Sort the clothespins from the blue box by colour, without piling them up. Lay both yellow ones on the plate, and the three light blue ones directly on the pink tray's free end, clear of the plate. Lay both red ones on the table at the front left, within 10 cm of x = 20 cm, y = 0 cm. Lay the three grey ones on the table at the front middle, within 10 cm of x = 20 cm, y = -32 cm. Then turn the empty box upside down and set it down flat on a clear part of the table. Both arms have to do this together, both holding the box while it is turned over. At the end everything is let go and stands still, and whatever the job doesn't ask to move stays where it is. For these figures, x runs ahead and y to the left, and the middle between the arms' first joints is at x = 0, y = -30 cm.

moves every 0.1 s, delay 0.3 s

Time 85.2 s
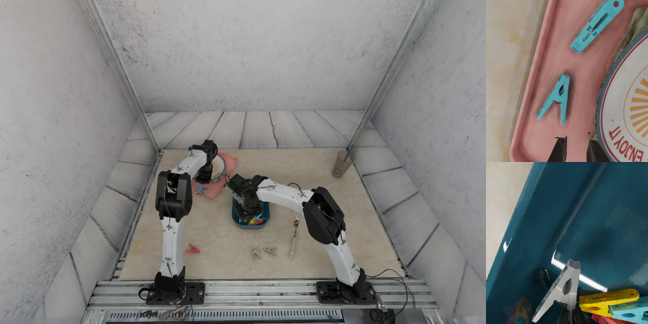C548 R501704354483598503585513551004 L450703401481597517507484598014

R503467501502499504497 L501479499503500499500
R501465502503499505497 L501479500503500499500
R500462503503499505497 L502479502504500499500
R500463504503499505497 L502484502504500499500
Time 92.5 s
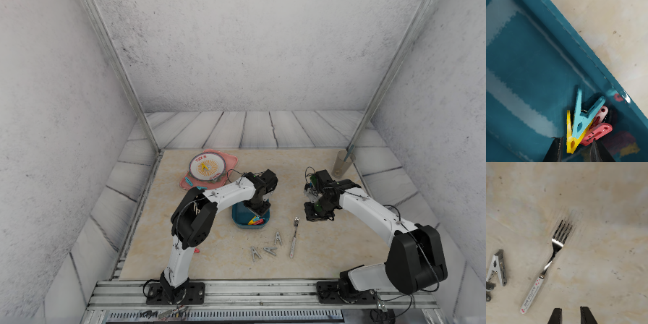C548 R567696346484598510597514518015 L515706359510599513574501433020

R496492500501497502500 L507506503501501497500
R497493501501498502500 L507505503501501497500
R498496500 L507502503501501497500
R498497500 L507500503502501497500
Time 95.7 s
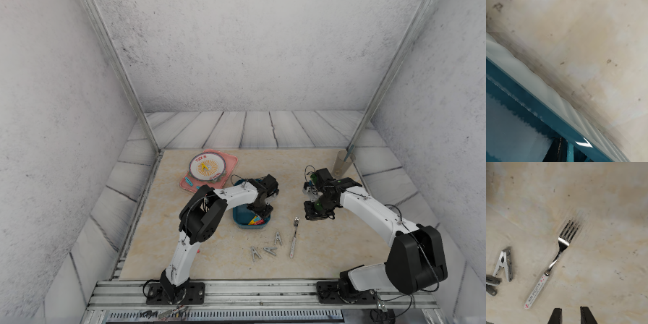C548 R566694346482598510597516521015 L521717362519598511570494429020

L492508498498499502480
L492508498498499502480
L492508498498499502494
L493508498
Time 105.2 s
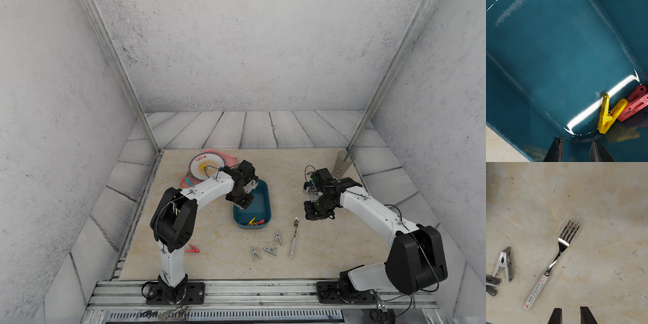C548 R566694346482598510597516521015 L504700360520598509577490437019

L506511495
L504516496
L503513495
L503509497
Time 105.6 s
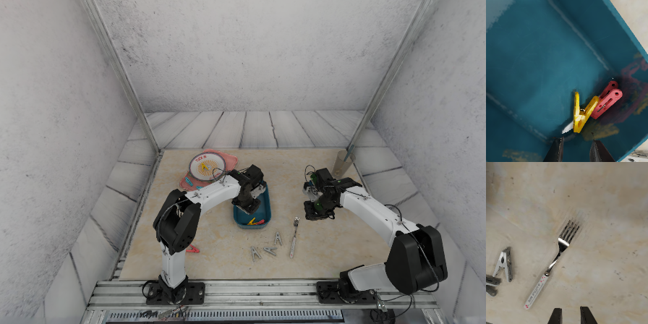C548 R566694346482598510597516521015 L508702358521597508575489435019

L504506498
L503507497
L502509496
L502510496
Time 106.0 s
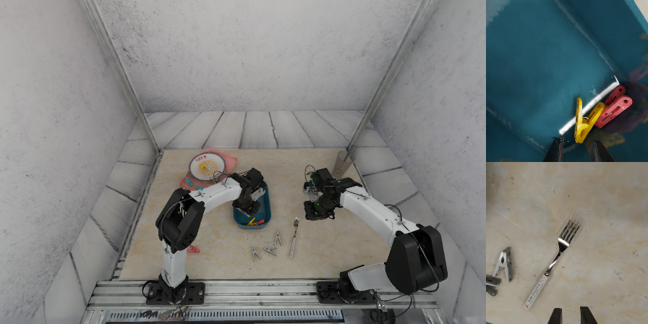C548 R566694346482598510597516521015 L508705358522597508575489435019

L503509496
L503507496
L502503496
L502501495
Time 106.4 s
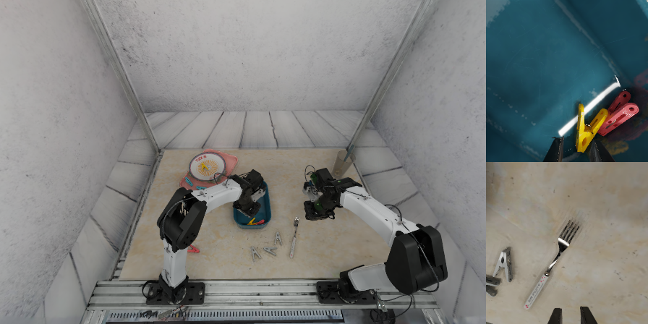C548 R566694346482598510597516521015 L508708358521597508575489435019

L501499495
L501500494
L501500494
L500500494
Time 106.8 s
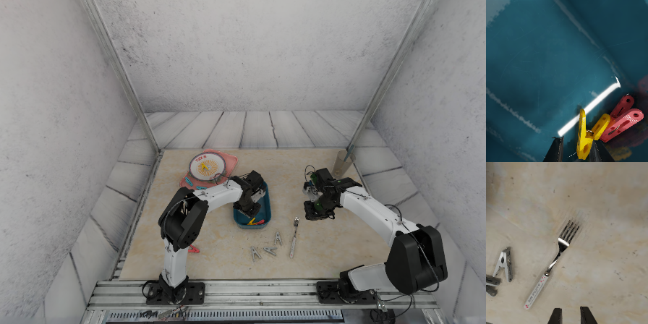C548 R566694346482598510597516521015 L508709358522597508575489435019

L499499496
L498499497
L499499498
hold
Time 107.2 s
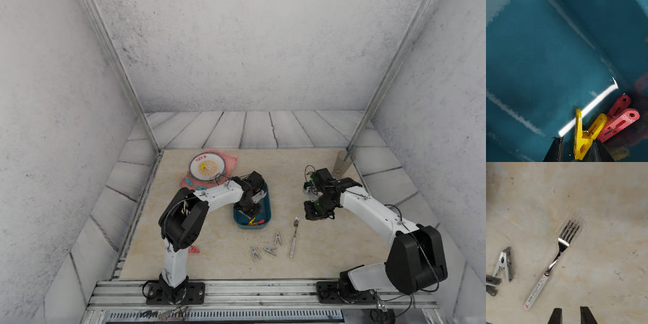C548 R566694346482598510597516521015 L509709357522597507575489434019

hold
hold
hold
L500498501
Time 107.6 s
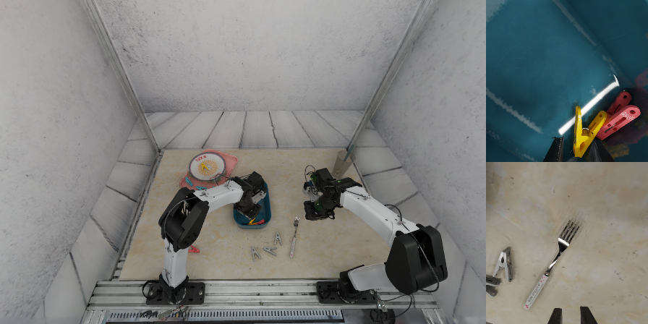C548 R566694346482598510597516521015 L508710357521598507575489434019

L500498501
L500498501
L500498501
L501498501
L503501501501499500500
L505504500
L506510501
L505516502
L504522504
L502527504
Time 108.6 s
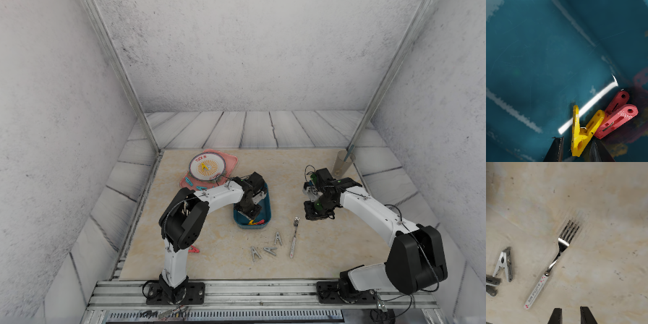C548 R566694346482598510597516521015 L510710356521597507574488434019

L502525504
L503522503
L503516504
L503514503
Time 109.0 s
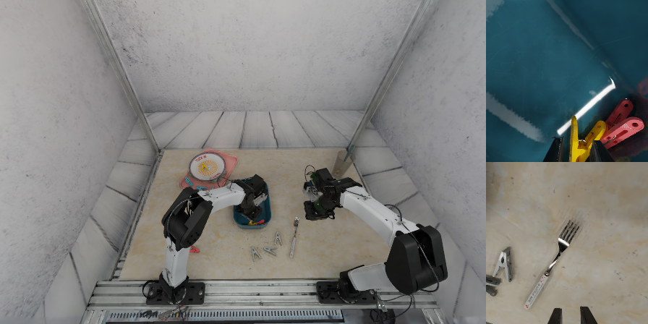C548 R566694346482598510597516521015 L510715356521598506575488435019

L501511503
L500509502
L499509501
L499509501
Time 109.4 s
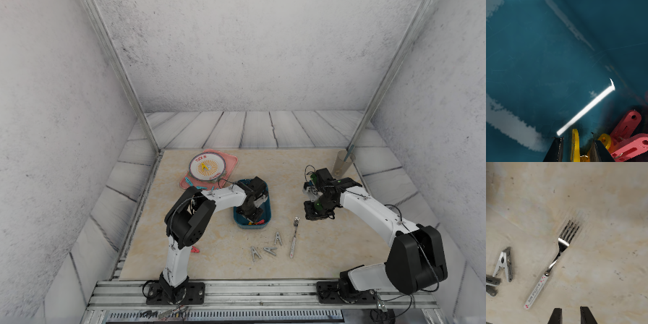C548 R566694346482598510597516521015 L511717357522597507575488435019

L499509501500499501481
L499507501500499501481
L499504501500499501494
L498504500
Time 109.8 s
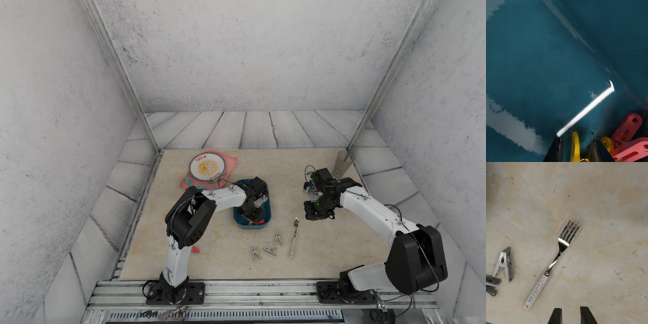C548 R566694346482598510597516521015 L511718357522597507575488435007

L498504499
L499504499
L497491498
L495478498
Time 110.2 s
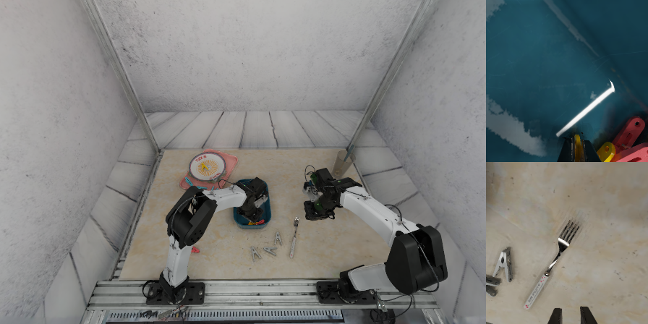C548 R566694346482598510597516521015 L511718357522597508575488435003

L493465497
L493452497
L495440499
L496432501504501497498
L495433500504501497498
L493437498503501498498
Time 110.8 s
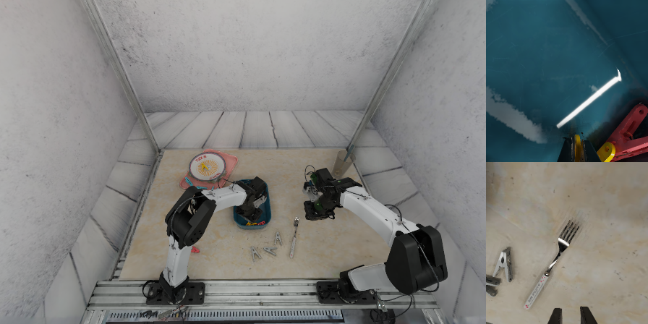C548 R566694346482598510597516521015 L509713355518598504576489436003

L493453498
L493465498
L494474499
L496476501502501498498
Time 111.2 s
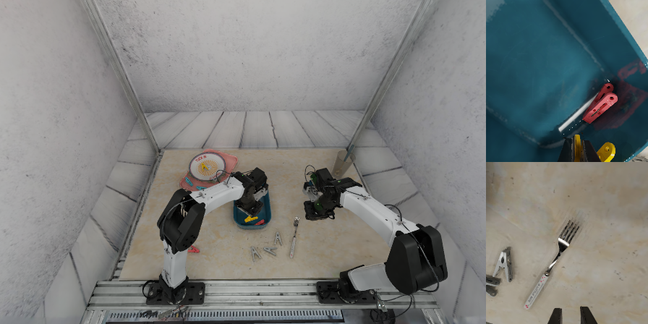C548 R566694346482598510597516521015 L509700355519598506576489436003

L498476503503501497498
L499475504504501496498
L500478505504500496498
L500484503503500497498
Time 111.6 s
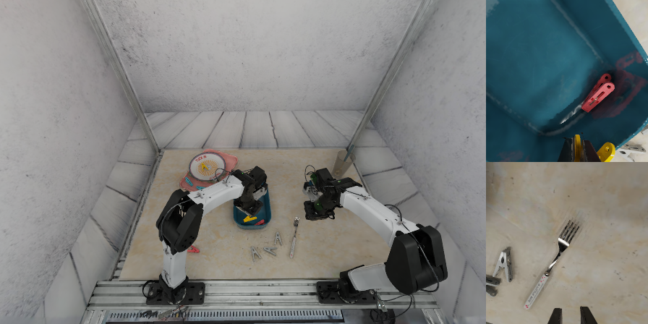C548 R566694346482598510597516521015 L508699354517598504576489436003

L501492502
hold
L500503499
L500503500
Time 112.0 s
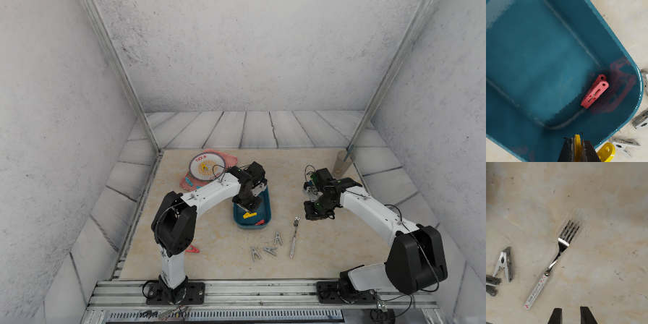C548 R566694346482598510597516521015 L508693356521597508575489435003

L500503500
L500503500
L500503500
L500503500
L501503500
L501503500
L501503500
L494503511501497499498
L487503523502495499498
L480503533503492498498
L478504538504491498498
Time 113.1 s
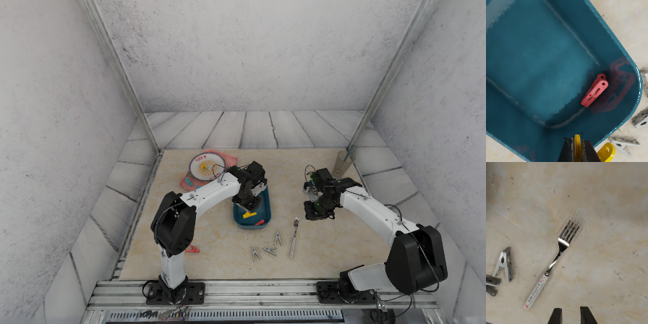C548 R566694346482598510597516521015 L507693357521597509576489436003

L480504540505492498498
L482502541506492498498
L482501542506492497498
L482499543507492497498
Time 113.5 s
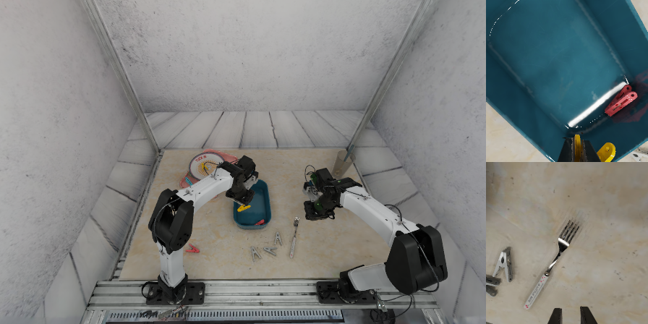C548 R566694346482598510597516521015 L499694366521597513582489444003

L481499543507492497498
L482500543507492497498
L482500544506492498498
L482500544506492498498
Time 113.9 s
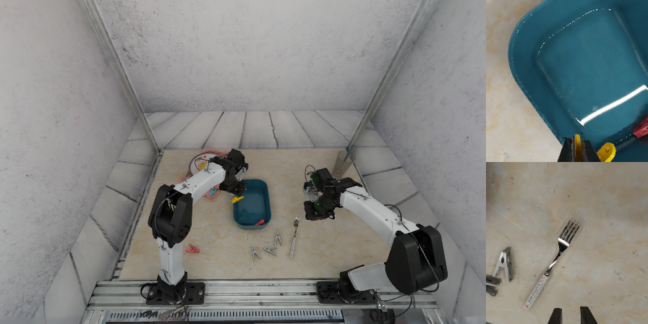C548 R566694346482598510597516521015 L491694379522596520587490453003

L481500544506492498498
L480500543507492497498
L480500543507491497498
L481500543507491497498
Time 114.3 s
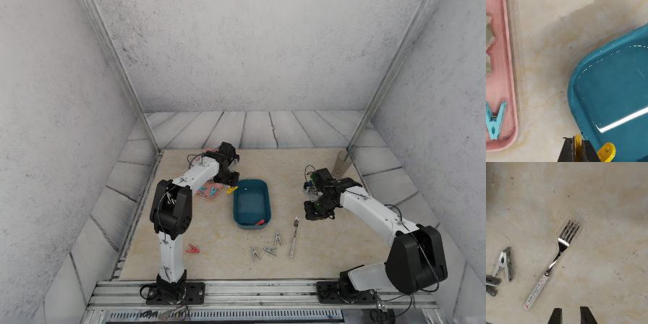C548 R566694346482598510597516521015 L484695391522594527592490461003

L482500544506491497498
L481500544506491497498
L480500544506490497498
L480501543506490497498
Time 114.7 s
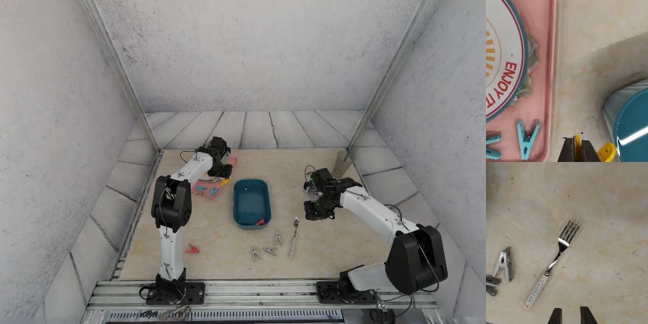C548 R566694346482598510597516521015 L476695405521592535595490470003

L480501543506489497498
L480501543506489497498
L479502543505489497498
L478503542505489497498
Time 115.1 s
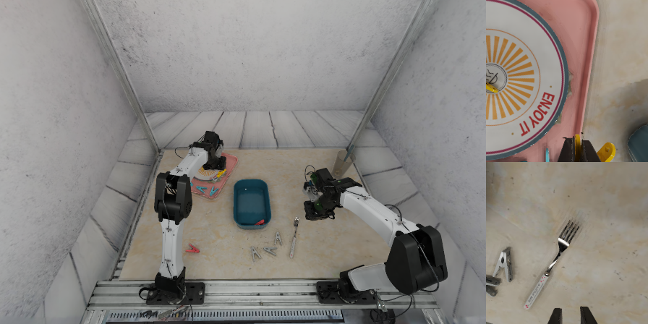C548 R566694346482598510597516521015 L469695417519589541597489478003

L479512538504489497498
L480522532503489497498
L487534522501492498498
L493540517502495499498
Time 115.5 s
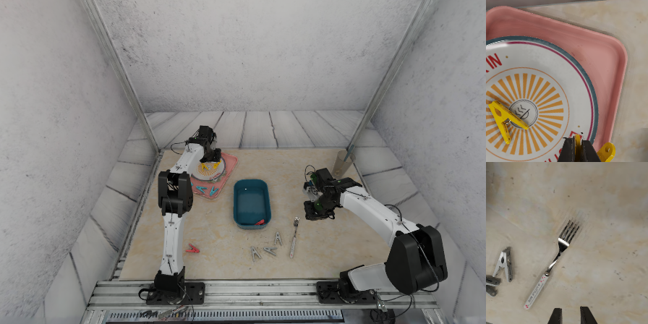C548 R566694346482598510597516521015 L462695430517586549598487487003

L498532512502497500498
L500525508502498500498
L500518507502498500498
L500514506
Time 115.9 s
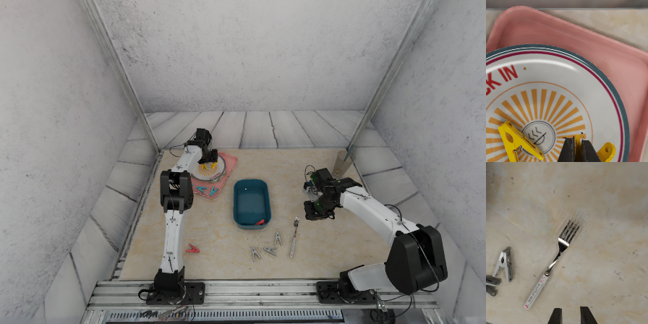C548 R566694346482598510597516521015 L458706434516586549599486493003

L500512504
L500512503
L500512502500498500514
L500511502500498500512
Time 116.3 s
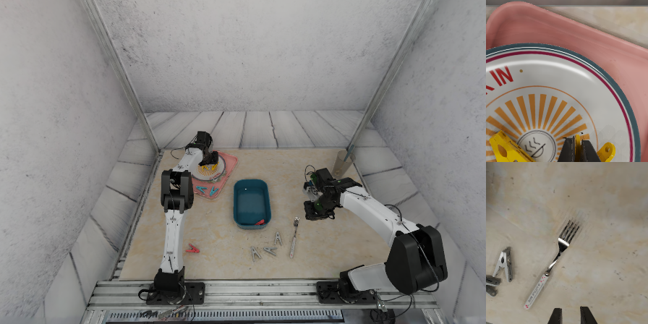C548 R566694346482598510597516521015 L458707436516585550599486493003

L500511502500498500509
L500511501
L500510501
L500508500
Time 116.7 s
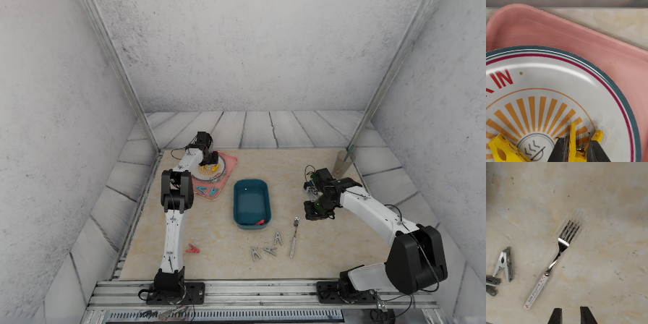C548 R566694346482598510597516521015 L458708436516584551599485493014

L500490500
L500473500
L503461496499505501508
L505453491498510502508
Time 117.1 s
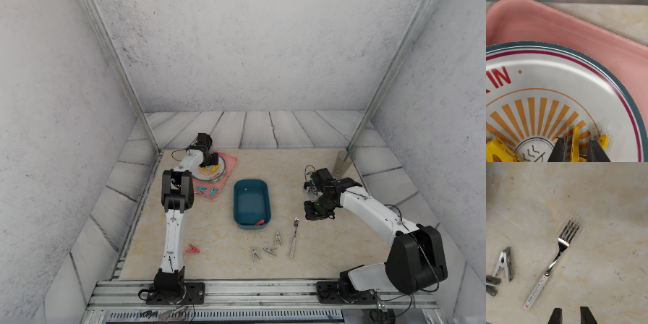C548 R566694346482598510597516521015 L458711436516585550599485494014

L512468477495514503505
L520484463493517504500
L526494453491518504500
L531483452494519503500
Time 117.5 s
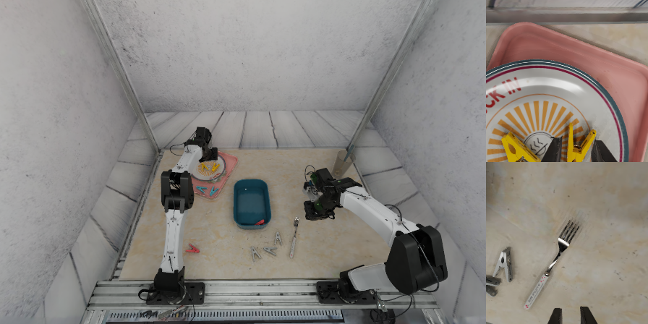C548 R566694346482598510597516521015 L458699437516584552599487491022

L535468459499520501500
L534463462502520501500
L531466462501519501500
L529472460500519501500
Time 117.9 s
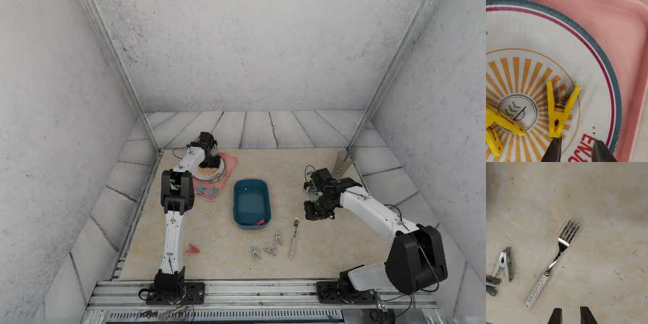C548 R566694346482598510597516521015 L465706423518591536597489478022

L530475460499519501500
L529477458498519501500
L529476458498519501500
L529476457498519501500
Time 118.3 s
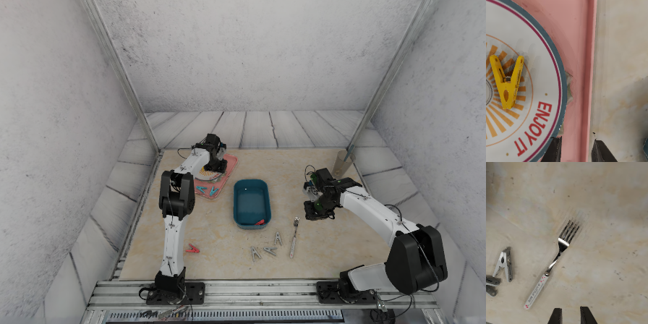C548 R566694346482598510597516521015 L473703412522593531592491463022

L529476456498519500500
L528477455497519500500
L528478455497519500500
L527478455496518501500
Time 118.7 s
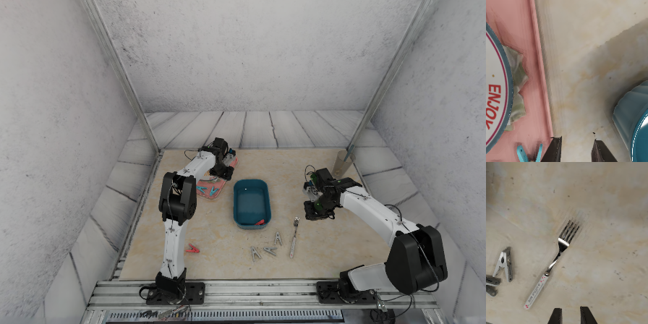C548 R566694346482598510597516521015 L483702399524595522584492447022

L527479454496518501500
L526479453496518501500
L525480452496518501500
L524480452495518501500
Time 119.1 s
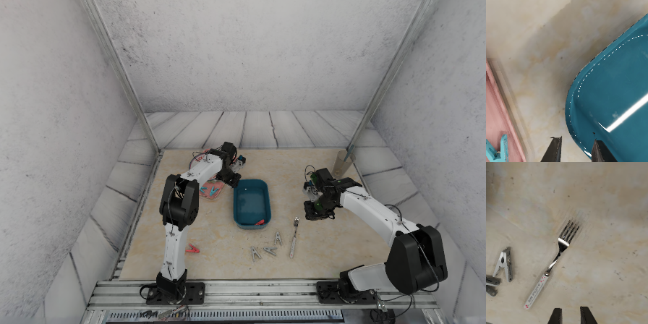C548 R566694346482598510597516521015 L491701388524596514575491434022

L524480453495518500500
L523481452495517500500
L523481451495517501500
L523481451495517501500
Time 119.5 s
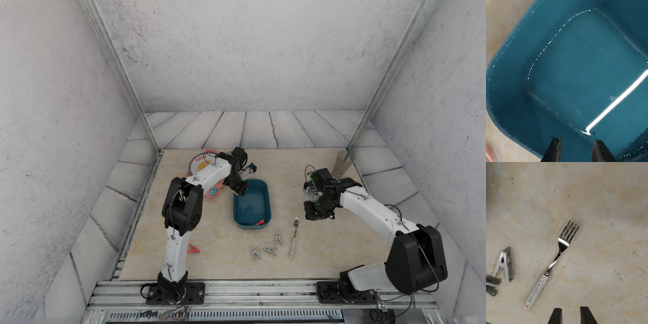C548 R566694346482598510597516521015 L499700378523597507565491424022

L523482452494517501500
L522483453494517501500
L520488456494517500500
L519491460494516500500
